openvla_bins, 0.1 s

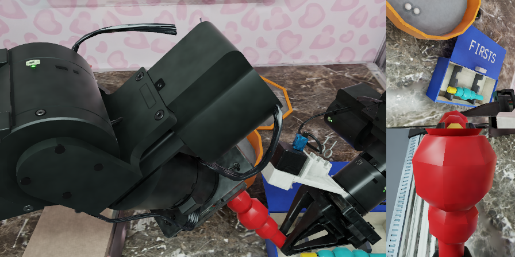R 124 143 425, -72 67 17, -10 -34 93, 15. L 31 63 379, 40 21 89, 74 -64 -18, 16. Camera 543, 0 -71 -70

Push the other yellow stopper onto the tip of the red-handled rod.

129 128 128 128 128 128 0 129 129 129 128 128 128 0
